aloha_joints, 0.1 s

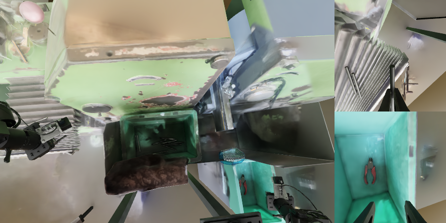R joints -94 146 43 31 -10 -91, 9 -522 75, 15 -30 -94, -7 -95 30, 45. L joints 28 126 88 -55 0 87, 340 395 275, -6 -3 -100, -86 -51 7, 6. Camera 312 10 859, 18 -7 -98, -9 -99 5
[0.491, 2.204, 1.535, -0.963, 0.006, 1.522, 0.06, -1.648, 2.555, 0.747, 0.550, -0.171, -1.588, 0.49]

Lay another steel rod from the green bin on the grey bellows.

[0.582, 2.351, 1.668, -0.893, 0.008, 1.815, 0.00, -1.648, 2.556, 0.752, 0.552, -0.172, -1.593, 0.50]
